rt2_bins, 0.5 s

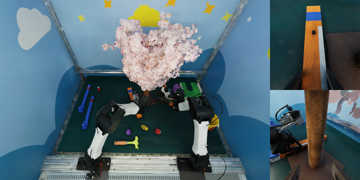R 464 -107 94, 32 95 -7, 95 -31 3, 56. L 438 60 29, 74 22 -64, 30 -95 1, 36. Camera -126 62 870, 64 0 -77, 1 -100 1

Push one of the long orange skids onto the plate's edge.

0 135 150 126 128 128 128 94 128 126 127 128 128 128 255
